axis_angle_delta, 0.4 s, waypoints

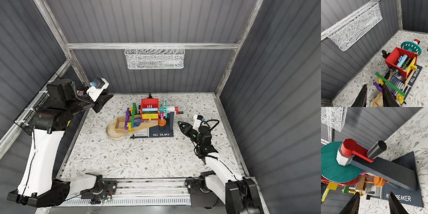R 313 -183 187, 80 57 -19, 17 -52 -84, 42. L 311 181 458, 74 -56 -37, -67 -65 -36, 20. Camera -119 -55 894, 63 0 -78, -1 -100 -1

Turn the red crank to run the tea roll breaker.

right position: 1.6 -0.7 0.7; rotation: 0.97 0.21 -0.09 11.3
left position: 0.0 0.0 0.0; rotation: 0.00 0.96 -0.26 0.1; gripper: 2.2
